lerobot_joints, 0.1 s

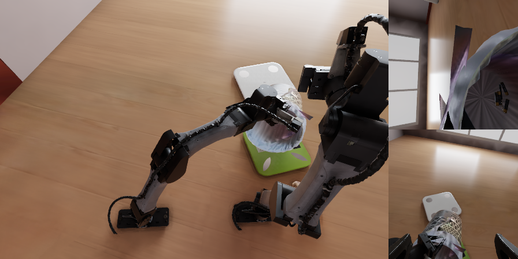R joints -25 75 142 -84 -7 -10, 210 -306 558, 91 -29 -29, -26 -96 14, 93. L joints -59 121 111 -9 7 80, 308 -328 293, 38 -87 -31, -31 20 -93, 7. Camera -169 23 917, 54 -1 -84, -4 -100 -2
{"right_j1.pos": -24.7, "right_j2.pos": 75.2, "right_j3.pos": 142.4, "right_j4.pos": -84.4, "right_j5.pos": -6.8, "right_j6.pos": -10.4, "right_grip.pos": 100, "left_j1.pos": -59.2, "left_j2.pos": 121.1, "left_j3.pos": 111.5, "left_j4.pos": -8.5, "left_j5.pos": 7.2, "left_j6.pos": 80.2, "left_grip.pos": 8}

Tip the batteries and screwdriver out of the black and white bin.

{"right_j1.pos": -24.7, "right_j2.pos": 75.2, "right_j3.pos": 142.4, "right_j4.pos": -84.4, "right_j5.pos": -6.8, "right_j6.pos": -10.4, "right_grip.pos": 100, "left_j1.pos": -60.8, "left_j2.pos": 127.3, "left_j3.pos": 111.9, "left_j4.pos": 10.4, "left_j5.pos": 7.7, "left_j6.pos": 87.7, "left_grip.pos": 0}
